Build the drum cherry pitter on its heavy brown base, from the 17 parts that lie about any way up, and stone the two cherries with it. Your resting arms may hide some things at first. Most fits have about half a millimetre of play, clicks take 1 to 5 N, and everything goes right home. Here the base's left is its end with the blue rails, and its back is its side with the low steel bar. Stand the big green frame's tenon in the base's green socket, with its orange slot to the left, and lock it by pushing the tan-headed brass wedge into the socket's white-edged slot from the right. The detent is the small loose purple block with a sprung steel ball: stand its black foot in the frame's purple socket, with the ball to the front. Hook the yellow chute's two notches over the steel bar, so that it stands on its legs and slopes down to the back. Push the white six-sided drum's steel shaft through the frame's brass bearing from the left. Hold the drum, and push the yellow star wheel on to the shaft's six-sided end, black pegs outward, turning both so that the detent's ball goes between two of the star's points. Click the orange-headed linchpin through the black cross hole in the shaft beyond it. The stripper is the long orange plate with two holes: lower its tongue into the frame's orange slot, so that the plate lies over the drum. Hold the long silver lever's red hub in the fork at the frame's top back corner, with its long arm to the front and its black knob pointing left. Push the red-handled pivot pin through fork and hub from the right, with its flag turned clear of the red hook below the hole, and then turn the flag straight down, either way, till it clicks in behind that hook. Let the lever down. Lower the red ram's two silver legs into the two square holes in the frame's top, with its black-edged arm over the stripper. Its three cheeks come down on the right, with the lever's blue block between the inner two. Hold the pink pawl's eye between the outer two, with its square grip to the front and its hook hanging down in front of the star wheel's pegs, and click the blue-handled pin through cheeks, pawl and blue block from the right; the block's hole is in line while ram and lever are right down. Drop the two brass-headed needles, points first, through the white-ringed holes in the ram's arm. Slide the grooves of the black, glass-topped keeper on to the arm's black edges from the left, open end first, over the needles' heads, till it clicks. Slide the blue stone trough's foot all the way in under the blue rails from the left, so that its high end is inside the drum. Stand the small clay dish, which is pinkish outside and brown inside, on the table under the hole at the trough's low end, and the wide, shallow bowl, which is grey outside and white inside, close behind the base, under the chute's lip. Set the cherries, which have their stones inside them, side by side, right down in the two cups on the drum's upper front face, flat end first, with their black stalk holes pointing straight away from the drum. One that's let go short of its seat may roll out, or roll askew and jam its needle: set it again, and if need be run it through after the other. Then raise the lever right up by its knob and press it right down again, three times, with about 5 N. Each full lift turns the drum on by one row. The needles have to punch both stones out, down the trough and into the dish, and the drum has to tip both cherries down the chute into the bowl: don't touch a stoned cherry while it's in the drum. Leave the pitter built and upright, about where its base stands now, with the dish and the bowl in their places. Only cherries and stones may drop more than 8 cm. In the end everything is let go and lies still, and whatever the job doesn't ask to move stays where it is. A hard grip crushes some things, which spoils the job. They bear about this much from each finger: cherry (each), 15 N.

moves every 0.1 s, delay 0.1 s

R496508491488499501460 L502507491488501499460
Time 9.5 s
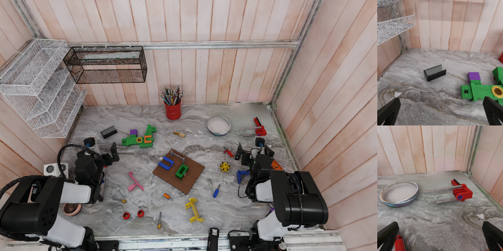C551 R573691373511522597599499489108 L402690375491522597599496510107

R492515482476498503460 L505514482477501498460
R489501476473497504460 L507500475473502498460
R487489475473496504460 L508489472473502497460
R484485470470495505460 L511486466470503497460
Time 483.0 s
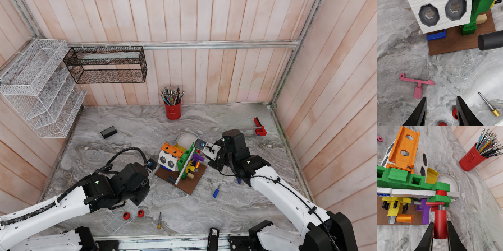C551 R518673358450560562540452578016 L452689328521588542577512437037

R503485509537502485490 L460518500490512504500
R502485508537502485490 L466518503491512500500
R502484507536502485490 L471518505492511498500
R501483505536502485490 L476518509495509496500
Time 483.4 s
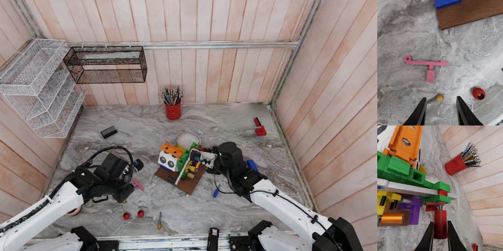C551 R517673357458546578529425559016 L438695329520594528573504432037

R501483504535502486490 L480519511497507495500
R501483502534502487490 L489521513499504496500
R501483501532501488490 L498519515503501497500
R501483501530501489490 L504516514504501498500
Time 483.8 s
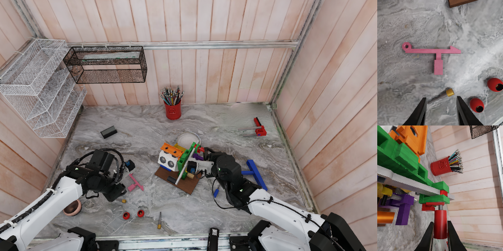C551 R517673356464528589515408535016 L431703329524595518572496430037

R501483499529501490490 L505512512504500499500
R501483499527501491490 L504506512505499499500
R502483498525501492490 L503501511505499500500
R502491499520501493490 L502499510505499500500
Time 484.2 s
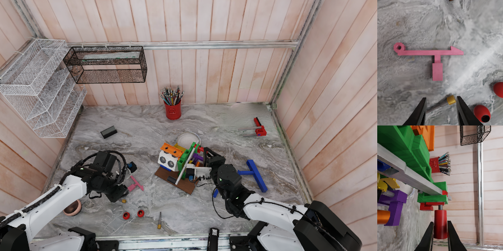C551 R517673356466513593503401514016 L432707330524595518571495430037

R503499499515501493490 L502498509505499500500
R503499499510501496490 L501498509505499500500
R503499497506501497490 L501498509505499500500
R504499497503501498490 L501498509505499500500
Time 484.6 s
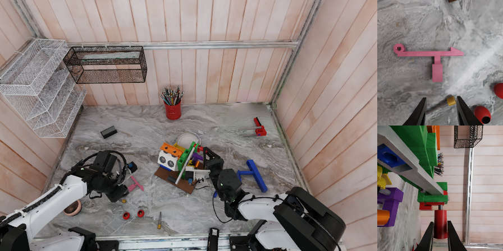C551 R516673356467504594497400504016 L432707330524595518571495430037

R504499497 L501498509505499500500
R504500497 L501498509505499500500
R504500497 L501498508504499500500
R504500497 L501498507504499500500
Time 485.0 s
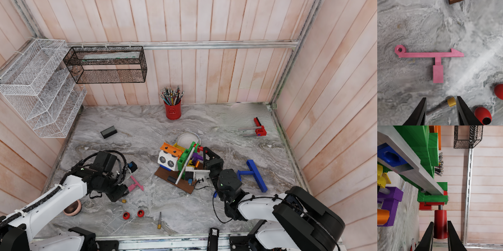C551 R516673356467504594496400503016 L432707331525595519571496429037

R504500497 L500499505503499500500
R504500497 L500499504
R504500497 L499499503
R504500497 L499499503
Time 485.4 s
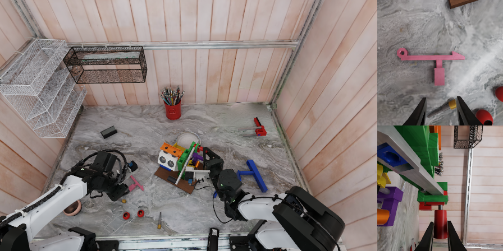C551 R516673356467504594496400503016 L433707332525595520571496429037

R503500498 L499499503
R503500499 L499499502
R502500499 L499499502
R502500499 L499499502
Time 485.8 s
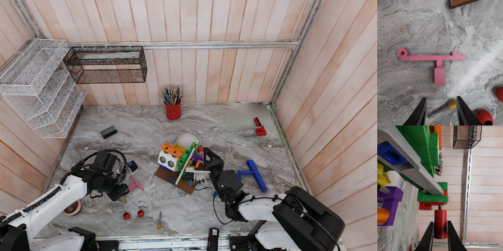C551 R516673355467503594496400502016 L433707332525595520571496429037

R502500499 L499499503
R502500499 L499499503
R502500500 L499499502
R502500499 L499499502
R502500499 L499499502
R502500500 L499499502
R502500500 L499499502
R502500500 L499499502
R502500500 L499498502
R502500500 L499498502
R505511499497501497515 L499498502
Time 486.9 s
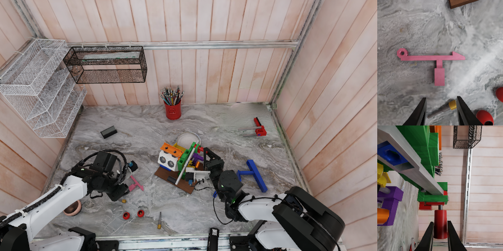C551 R516673355467503594496400502016 L433707332525595520571497429037

R507523498493502494515 L499499502
R514526492491501494512 L499498502
R521531486489500493500 L499499502
R533532486482502497500 L499499502
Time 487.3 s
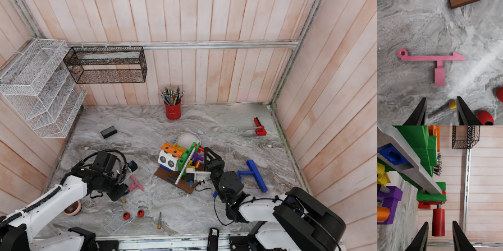C551 R518673353465502594497400501029 L433707332525595521571497429037

R541534491476504501500 L499499502
R552542505462511510539 L499499501
R558556514449514516539
R561557525444518522521
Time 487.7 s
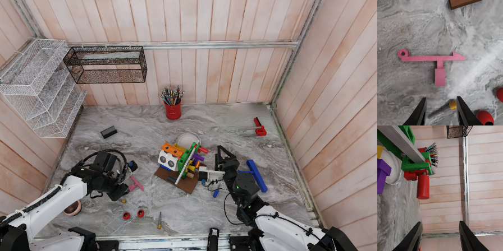C551 R534669355473509596511401513068 L433707332525595521571497429037

R561551528446521528500
R560551526448524532500
R560550523451527535500
R559547519455529537500
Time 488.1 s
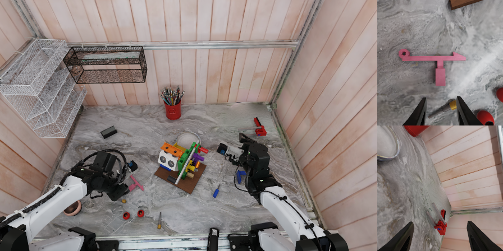C551 R555674371490542590544421542068 L432707332525594522571498430037

R557542516459531537500
R552542512462532537500
R549542508463532536500
R544542503466532535500
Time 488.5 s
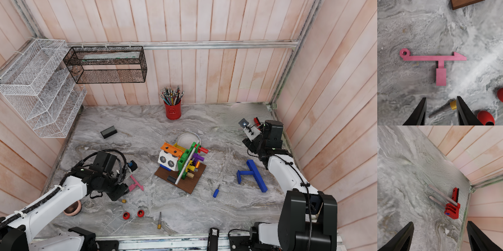C551 R575678385498562578578452540068 L432707332524594522571498430037

R540541500468532534500
R534539498472529531500
R531537497474527528500
R522536497479520521500
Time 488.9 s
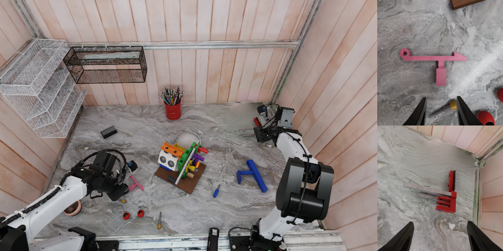C551 R589683393499574567596481522068 L432707332524594522571498430037

R515536498484514516500
R505536493486508511500
R500533491487505507500
R501525489489504505500
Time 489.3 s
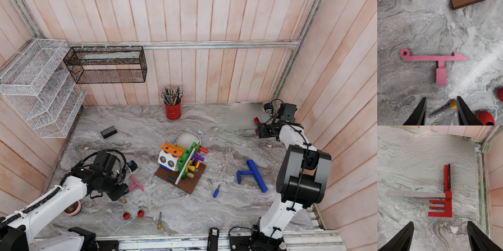C551 R592690397498578563599492514068 L432707332524594522571498430037

R502518489491503504500
R504515488491503504500
R503515487491503504500
R502516487490503504500
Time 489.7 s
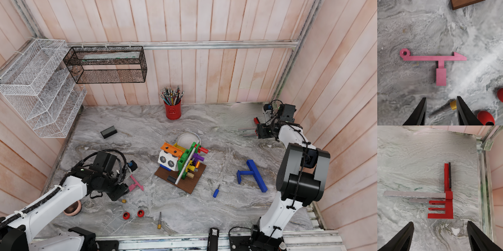C551 R592690397497578563599492514068 L432707332524594522571498430037

R502517486490503504500
R502517486490503504500
R502517486490503504500
R502517486490503504500
R502517485489503504500
R500517485490502503500
R500515485491502503500
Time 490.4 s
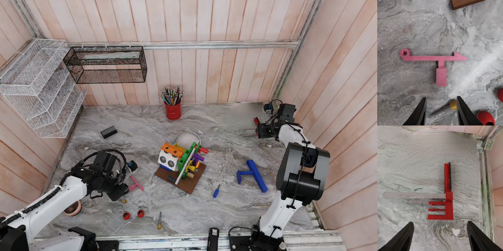C551 R592691398497578562599493513068 L432707332524594522571498430037

R500513486492502502500
R500513486492502502500
R500513486492501502500
R500513486492501502500
R500513486492501502500
R500513486492501502500
R500513486492501502500
R501512487492501502500
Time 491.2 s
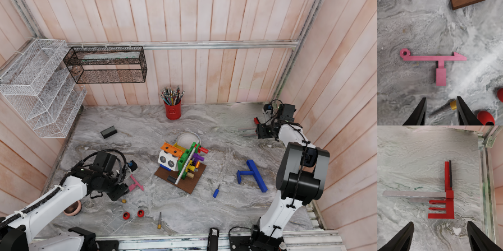C551 R592692397497579561599494513068 L432707332524594522571498430037

R501510490494501501500
R501506493496501501500
R500502496
R500501497
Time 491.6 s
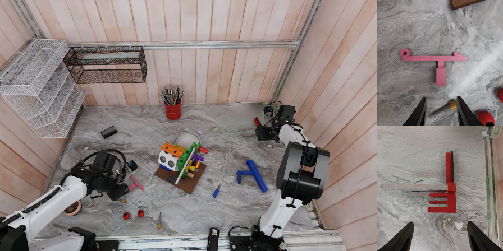C551 R592694395496582557599496513068 L432707332524594522571498430037

R501501497
R501501498
R502507504 L502507504501499500500
R503513508500501500500 L504513508502499499500
R503515511 L505515510
R503513511 L504515510
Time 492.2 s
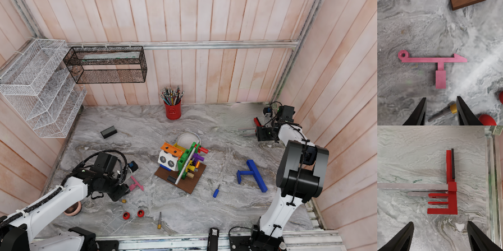C551 R592698396495583555599497513068 L433709333525594522571498430037

R503508512 L504512509
R502504512502501498500 L504511508
R501503511502501498500 L503511506
R502500509502501498500 L502508505
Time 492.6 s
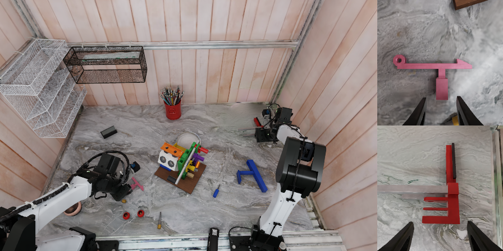C551 R593702398496583555599497512068 L434713334526594523571498430037

R502500507 L501508503
R500501507 L500509501499499501500
R500502507 L500511499
R499502506 L500510499497500501500
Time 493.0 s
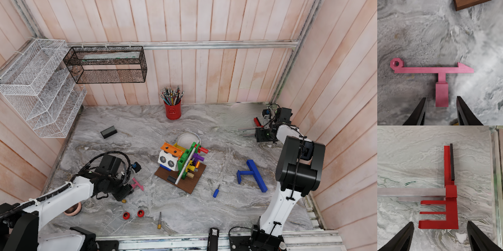C551 R593703398496583556599497511068 L435715335526594523571498430037

R499500505 L499507500
R498499505 L499504501
R498499504 L499502502
R498499504 L499502502
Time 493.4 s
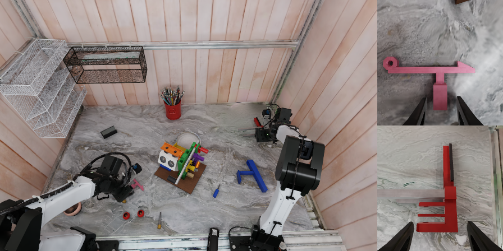C551 R594703399497583556599496511068 L435716334525594522571498430037

R498499504 L499502501
R498499504 L499502501
R498499504 L499502501
R498499503 L499502501
R499499503 L499502501
R499498503 L500502501
R499499503
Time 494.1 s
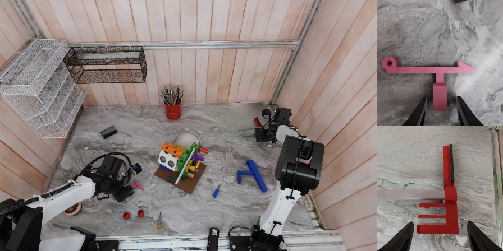C551 R593703399497583556599496511068 L435716334525594521571497430037

R499499503
R499498503 L500499502
R499498503 L500499502
R499498503 L500499502
R499498503 L501499502
R499498502 L501499502
R499499502 L501498502
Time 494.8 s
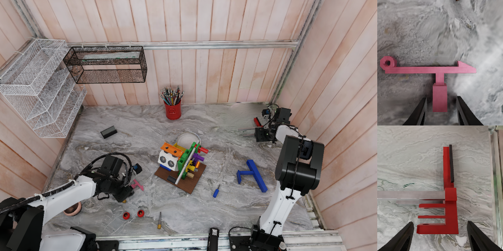C551 R593703399497583556599496511068 L435717334525595521571497430037

L500498502
L500498502
L501498502
L501498502
L501498502
L500498502
L500498502
L501498502
L501498502
L501498502
L500498502
L500498502
L501498502
L501498502
L501498502
L500498502
L500498502
L501498502
L501498502
L501498502
L500498502
L500498502
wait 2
R500500500499500501465 L500499501501500500468
R500500500499500501465 L500499500501500500468
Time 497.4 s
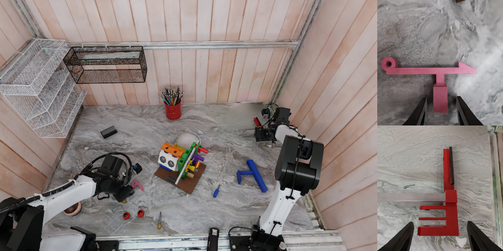C551 R593703400498582557599495511052 L435716334525594521571497430022

R500500500499500501481 L500500500500500500484
R500500499499500501487 L500500500500500500490
R500500499499500501487 L500500500500500500490
R499500499500500500487 L500500500500500500490
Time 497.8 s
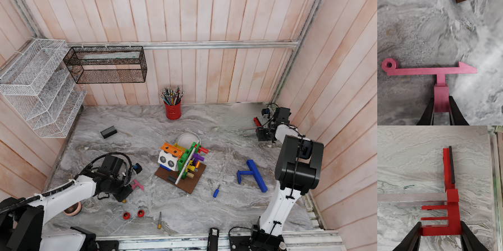C551 R593703400498582557599495511047 L435716334525594521571497430017

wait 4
R499487497499499500490 L499489497499500500490
R498475495498498499490 L499479493497500501490
R493461492500493494490 L502463493499502498490
R489450490502488488490 L505454493501504495490
R481433488509480479490 L511445491506507490490
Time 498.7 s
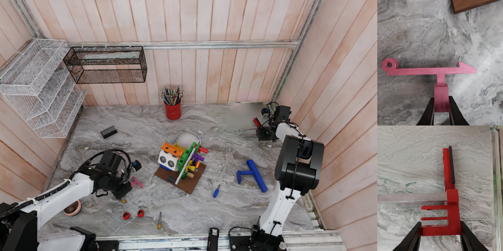C551 R592700398497585552599494514047 L436707336527593523570497429017

R476419488516473471490 L515440489510511486490
R471414485520469467490 L518438490514513483490
R469418482521468465490 L520438493518514482490
R468424483523469464490 L521443494519514482490
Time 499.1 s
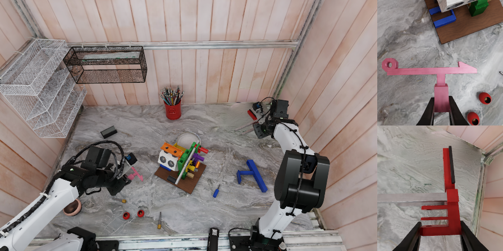C551 R581677393502576565586466538047 L440687335543583535563500422017

R467427482525470464490 L521446494520515483490
R465428481528471464490 L520449495520514484490
R463425480531472464490 L520449497521514485490
R460425479535474465490 L518452499520513487490
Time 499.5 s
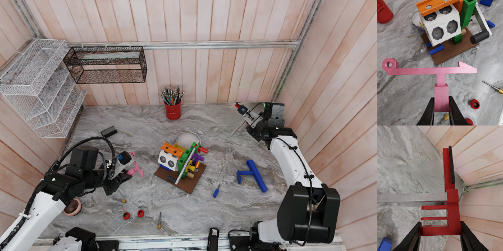C551 R567661385500561580556434550047 L445674333559569542553506416016

R458426477538476466490 L516454500520512488490
R457430474540480468490 L514458500518510490490
R456432471541483471490 L512462500516509491490
R456436469541487476490 L509468500513507493490
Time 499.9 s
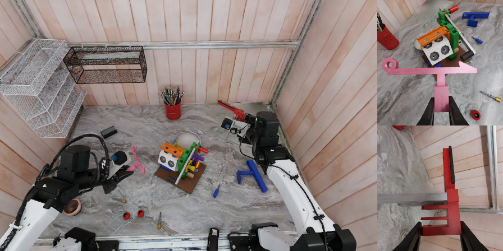C551 R550647375489536593520409537047 L449664333569557545546513412016

R458439467541490480490 L507473500511505494490
R460448466537495486490 L505479500509504496490
R462455466532499490490 L504483500508503497490
R463460467523504497490 L503486501507502497490
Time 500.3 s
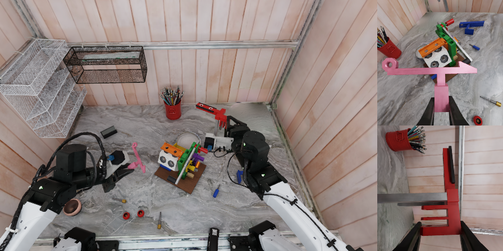C551 R530640363475512596498401512047 L450660332572553545544516412016

R467462468515508502490 L502488501506502498490
R471464470511509506490 L502488501505502498490
R475468473509510507490 L502489501505502498490
R477470477508509508490 L502489501505501498490
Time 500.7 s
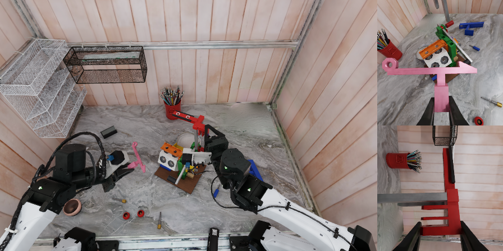C551 R512639351471506596493400504047 L450659333572552546543517412016

R478469478507508509490 L502490501504501498490
R485476483507506510490 L502491501504501498490
R490483488506505510490 L502491501504501498490
R501493495506504509490 L502491501504501498490
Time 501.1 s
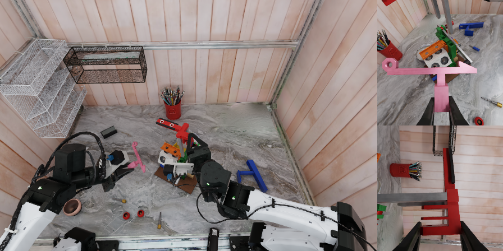C551 R501638343471503596494400502047 L450659333572552546543517412016

R506502498505503508490 L502491501504501498490
R508507500503503506490 L502491501504501498490
R506505501503502504490 L502491501504501498490
R505496501503502505490 L501492500503501498490
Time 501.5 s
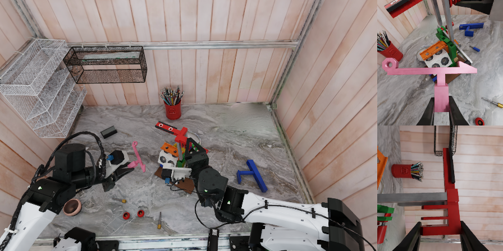C551 R500644343472503596494400501047 L451658333573551546543518412016

R506491500503502506490 L501494500
R506488501504502506490 L500496500
R506487501504502506490 L500497500
R506488500503502505490 L500497501
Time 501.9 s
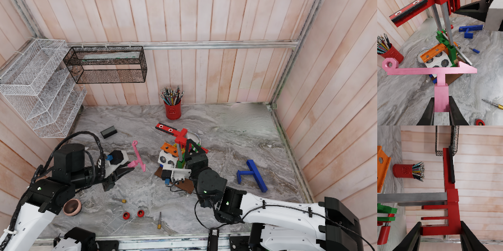C551 R500644343472502596495400501047 L451657333573550546543519412016

R506489500503502505490 L500497501
R506489500503502505490 L500497501
R506489500503501505490 L499498501
R506489500503501505490 L500498500
R506489500503501504490 L500498500
R506489500503501505490
R506489500503501505490
R506489500503501505490
R505489500503501505490
R506488500503501505490
R505489500503501504490
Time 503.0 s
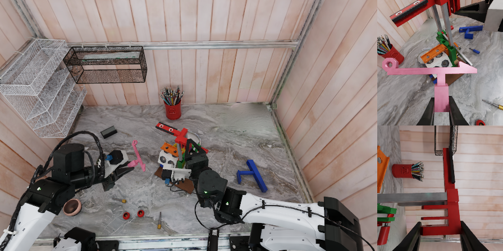C551 R501644343472502596496400500047 L451657333573549546543519412016

R505490500502501504490
R505490500502501504490
R505491500502501503490
R505491500502501503490
R505491500502501503490
R505491500502501503490
R505491500502501503490
R505491500502501504490
